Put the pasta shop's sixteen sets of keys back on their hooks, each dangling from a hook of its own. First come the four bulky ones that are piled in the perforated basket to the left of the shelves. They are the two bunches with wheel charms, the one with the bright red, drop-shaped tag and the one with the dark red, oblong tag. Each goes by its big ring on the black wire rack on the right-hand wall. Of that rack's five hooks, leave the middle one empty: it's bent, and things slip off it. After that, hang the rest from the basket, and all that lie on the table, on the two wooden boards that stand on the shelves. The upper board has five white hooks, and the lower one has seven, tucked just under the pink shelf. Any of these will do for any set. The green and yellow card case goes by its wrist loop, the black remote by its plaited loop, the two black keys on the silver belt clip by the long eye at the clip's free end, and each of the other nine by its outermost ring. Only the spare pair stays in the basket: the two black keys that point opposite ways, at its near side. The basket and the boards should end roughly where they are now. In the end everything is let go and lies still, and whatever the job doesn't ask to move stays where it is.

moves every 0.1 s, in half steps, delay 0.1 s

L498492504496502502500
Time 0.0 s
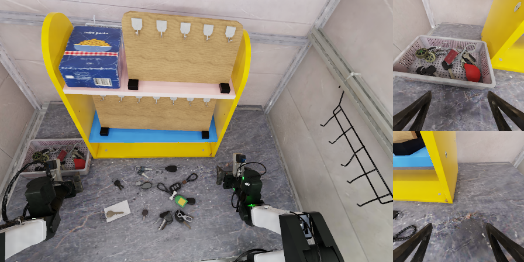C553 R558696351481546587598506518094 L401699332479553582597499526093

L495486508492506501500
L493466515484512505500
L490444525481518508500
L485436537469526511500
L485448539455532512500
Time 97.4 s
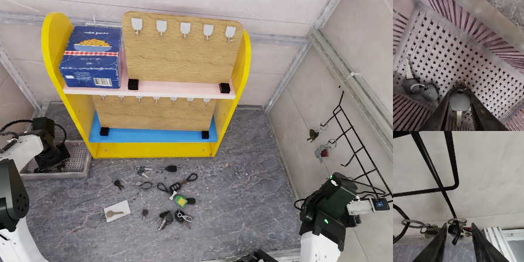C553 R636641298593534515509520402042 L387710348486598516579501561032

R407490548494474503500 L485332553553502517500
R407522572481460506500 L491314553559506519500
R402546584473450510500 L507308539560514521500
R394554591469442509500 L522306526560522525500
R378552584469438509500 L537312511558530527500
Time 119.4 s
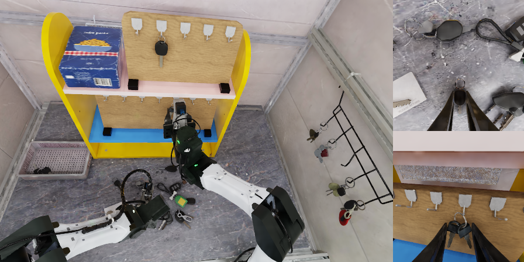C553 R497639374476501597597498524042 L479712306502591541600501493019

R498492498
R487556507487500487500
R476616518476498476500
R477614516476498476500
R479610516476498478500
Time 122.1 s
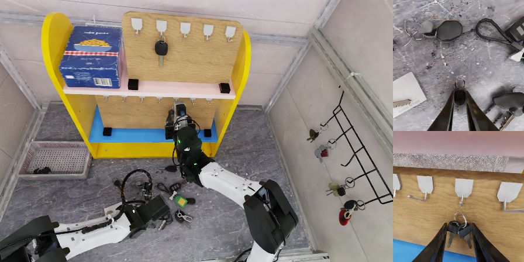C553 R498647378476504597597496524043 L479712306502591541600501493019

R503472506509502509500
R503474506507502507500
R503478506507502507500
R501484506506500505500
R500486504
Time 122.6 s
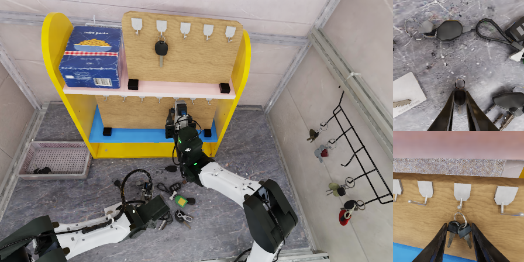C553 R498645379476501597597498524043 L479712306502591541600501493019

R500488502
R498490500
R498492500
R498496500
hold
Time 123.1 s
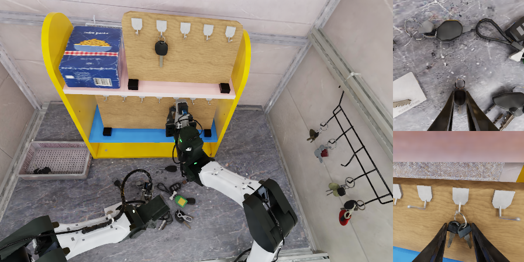C553 R499644379477499597597499523042 L479712306502591541600501493019

hold
R499502492
R499504484
R500496472
R503486464
R508476457
R506462448
R508456453
R511454461
R517460471496506498500
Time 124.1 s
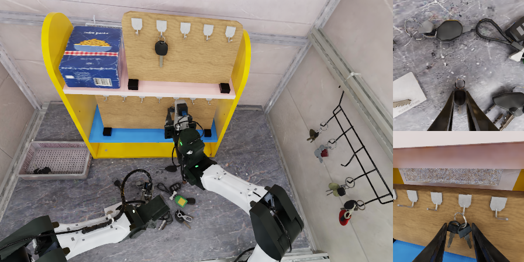C553 R497639374474498597597499526042 L479712306502591541600501493019

R516460477496506498500
R510470481496506498500
R508480483
R508490483
R507492485
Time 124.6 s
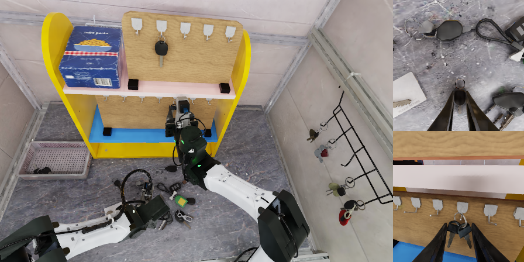C553 R498634373476498597597499524042 L479712306502591541600501493019

R507488485
R507488485
R505486486
R505492490
R502502496
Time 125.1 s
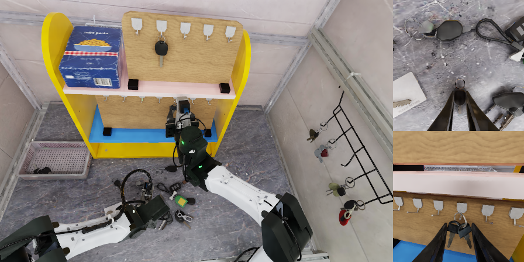C553 R499632371477498597597499523042 L479712306502591541600501493019

R500510500
R500510500
R500508502
R498508500
R498508500
R498508500
R498508500
R498506500
R498506500
R495514506
R493522511
R493524515
R492528519
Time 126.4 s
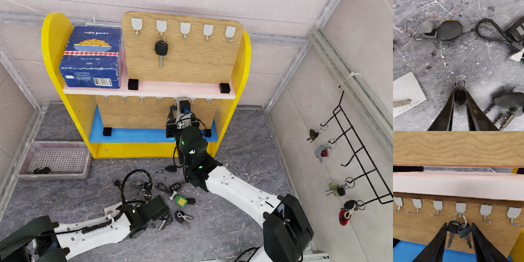C553 R499632371477499597597499522042 L479712306502591541600501493019

R494524520
R495516516
R495508512
R495506510
R497506510
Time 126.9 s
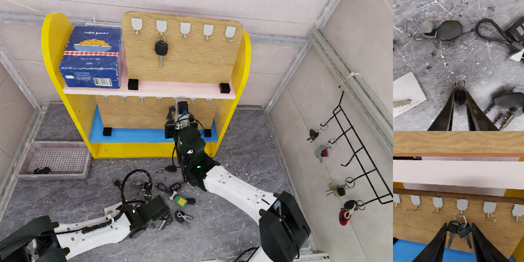C553 R499635372477500597597498523042 L479712306502591541600501493019

R497506510
R495506508
R497504506
R500498504
R502494502
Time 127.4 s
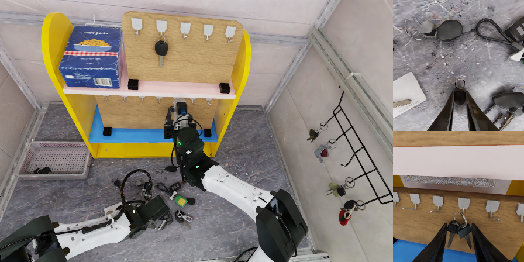C553 R498637372477500597597498523042 L479712306502591541600501493019

R504494502
R504496502
R502496502
hold
hold
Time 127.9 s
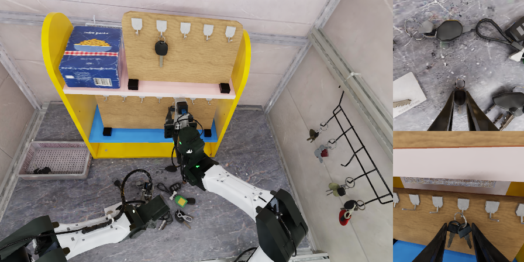C553 R498636373477500597597498523042 L479712306502591541600501493019

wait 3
R502496504
R503496508
R503498512
R503502514
R499508514
R497510512
R495510514
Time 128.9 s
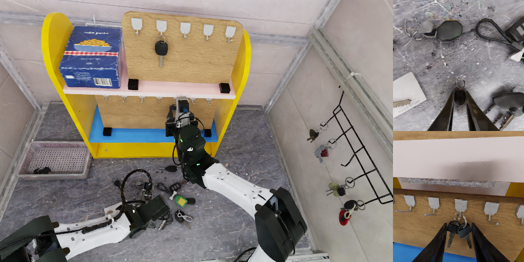C553 R499637375477500597597498523042 L479712306502591541600501493019

R497508516
R497508516
R499510514
R497504510
R499506508
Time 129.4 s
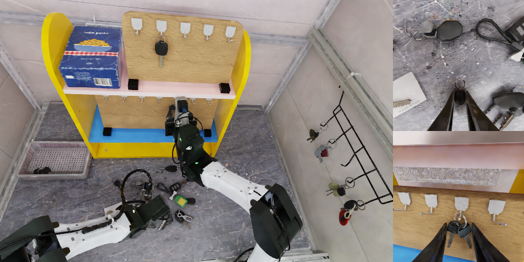C553 R498639377477499597597499523042 L479712306502591541600501493019

R499506506
R501508506
R501508506
R501508506
R501508506
R501508506
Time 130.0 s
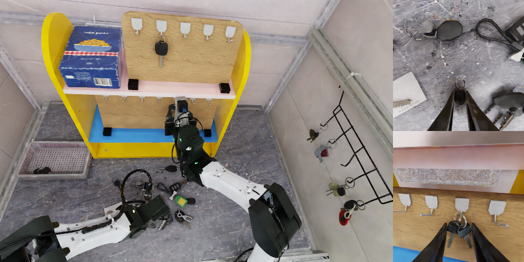C553 R498639377477498597597499523042 L479712306502591541600501493019

R501508506
R502508504
R502508504
R502508504
R502508504
R502508504498500498515
R502508504498500498515
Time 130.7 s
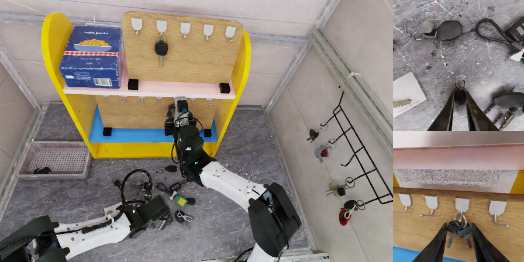C553 R498639377477498597597499523044 L479712306502591541600501493019

R502508504498500498510
R502508504
R502508504
R504508504
R508508483 L512466505507500489500
R514510459 L521428514516500479500
R526522428491496489500 L528392525525502470500
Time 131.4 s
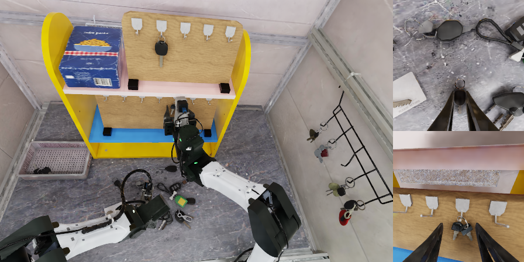C553 R498640377477498597597499523056 L477712305501591541600502493019

R539526399487492483500 L547358542536502459500
R556536390477480470500 L567332586554506455500
R562558391468470457500 L574320619566508456500
R558600391454462448500 L570320645575508464500
R556640388445460443500 L565312654585508469500
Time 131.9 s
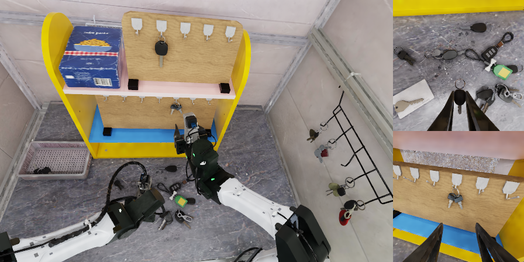C553 R509647361468517593593488535056 L481695315514582556599490490019

R543668379437456444500 L549308651588506476500
R529678370432454448500 L538308644588502480500
R516674361430454452500 L524302637588498484500
R508668356428456456500 L515294630588494486500
R501658352427458458500 L500270620592490486500
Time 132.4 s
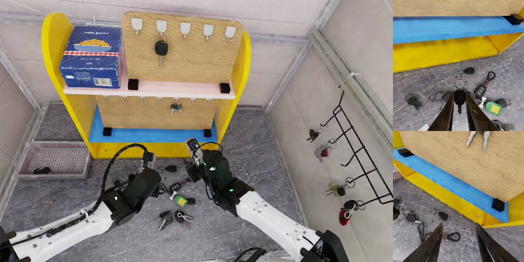C553 R516671344459555573579482559056 L482680334516560578599494484019

R497652347427458460500 L488250611596486484500
R499638353433462462500 L476238594596482484500
R506618364439468465500 L465236579594480484500
R512582391454476472500 L462254563586480483500
R512556411464480477500 L459274553578480483500
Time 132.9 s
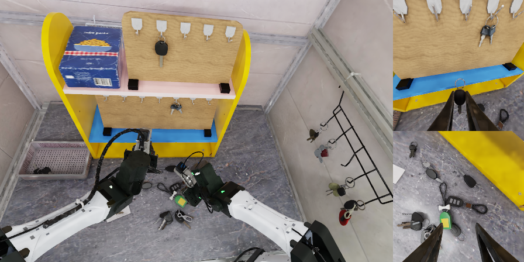C553 R515694323462585537563495577056 L476656352508528596600503491019

R512534437477484484500 L471318552566484484500
R510520455485488489500 L481352553556490483500
R507510466491490491500 L494380546546494482500
R505508470495490492500 L501390538542498480500
R504508472495492494500 L506382521540502477500
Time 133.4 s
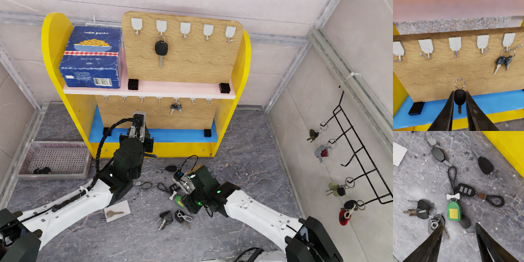C553 R515698317465590526560500580056 L470648364498513599600508501019

R504510472495492494500 L507374509540504477500
R506508476497492494500 L508372501540504477500
R508508483496496496500 L510372499540504477500
R507506489 L510374499538504477500
R507504493 L510376499538504477500
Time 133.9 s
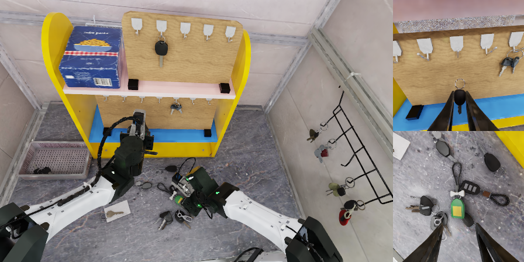C553 R516699315466591523557501582056 L470647366498510599600507502019

R505502494 L510388497534504479500
R503502494 L507412493527504484500
L503436490521504488500
L499452492515502491500
L499468494511502493500
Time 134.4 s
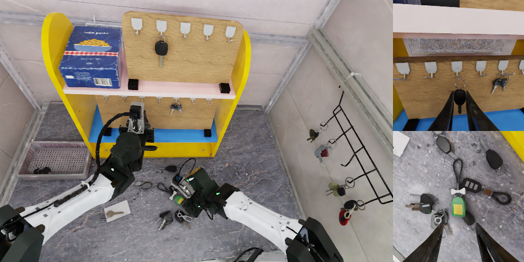C553 R516700314467592522557501582056 L471636366499499600600500501019

L500484496506500497500
hold
L502506500
L502508500
L502510500
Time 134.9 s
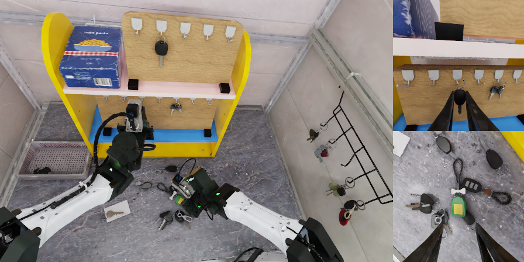C553 R516700314467592522557501582056 L470632366499494600600497500019

L502510500
L502510500
L502510500
L502510502
L500510502
L500508502
L500510502
R480496518505500494500 L497514512
R461492533509498489500 L494518520
R452504542511498487495 L494522526
R458516545511502487495 L498520526
R470528542511504491500 L496506522
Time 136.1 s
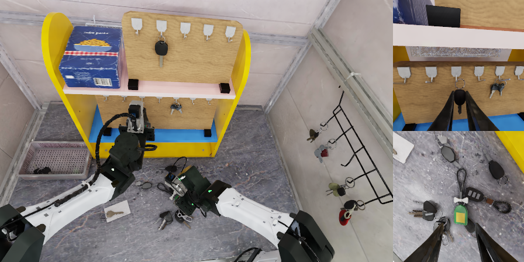C553 R510700316469592523554497584052 L471636367499496600600499501019

R470526544512504495500 L497494514
R470520544514504501500 L497486510504502496500
R472516542512504503500 L497486508
R494530518502502496500 L495488508
R517548493493502487500 L495488510
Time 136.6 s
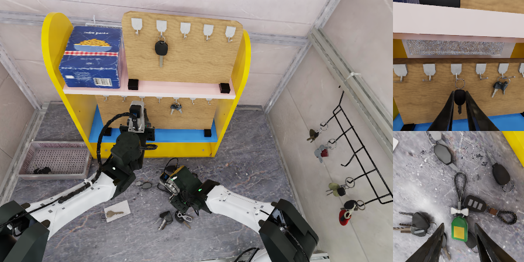C553 R507706319471592525554494584052 L471636368500497600600499500019

R519542490493502487500 L497490508
R517532491495502490500 L500494504
R510522499497502492500
R508516503499502494500 L502506502
R508516503499502494500 L500506502
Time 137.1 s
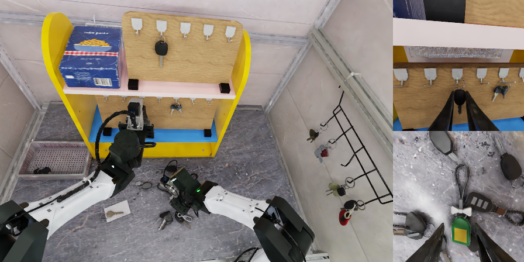C553 R508709318474594523554495584052 L471634369500495600600498500019

R508516503499502494500 L500504500
R508514503499502494500
R506508505
R504502504
R502498504
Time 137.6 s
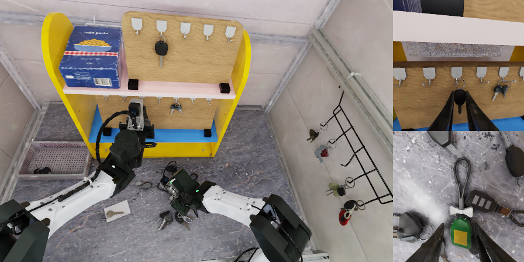C553 R509712318476595522555494584052 L471635369500495600600498500019

R500498502
hold
hold
hold
hold
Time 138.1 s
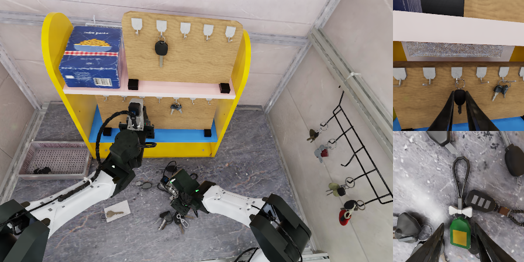C553 R509712318477595523555494583052 L471635369500495600600498500019

hold
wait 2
R498498502500500500495 L496502504
R498498502500500500495 L491502507
R500498502500500500490 L493506509
R500500500500500500490 L495508512
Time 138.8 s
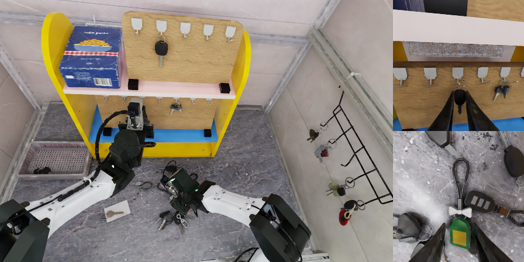C553 R509711318477595523555494583044 L469635370499495600600498501019

R500500500500498500490 L503510512
R500500500500498500490 L505514514
R500500500500500500490 L506516519
R500500498500498500490 L504514520
R500500500500498500495 L504514520
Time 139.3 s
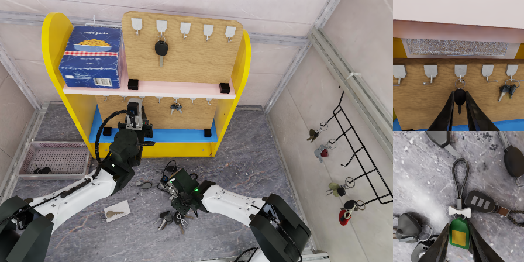C553 R509711318477595522555494583034 L469638372499496600600498501019

R500500500500500500495 L504512518
R500500498500500500495 L505504512
R500500498500498500505 L505500508
L503498506
L503498506
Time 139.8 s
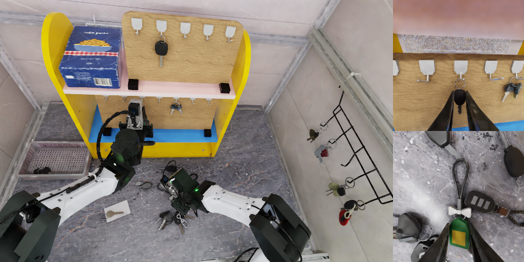C553 R509711318477595522555494583034 L469640373499496600600498501019

L503498506
L504498504
L504496502
L504496500
hold
hold
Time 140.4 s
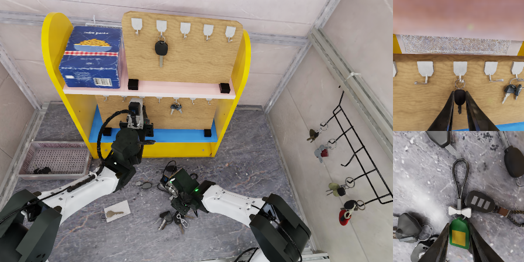C553 R509711318477595522554494584034 L469640374500495600600498500019

hold
hold
L502502500500500500515
L500502500500500500515
L500502500500500500510
hold
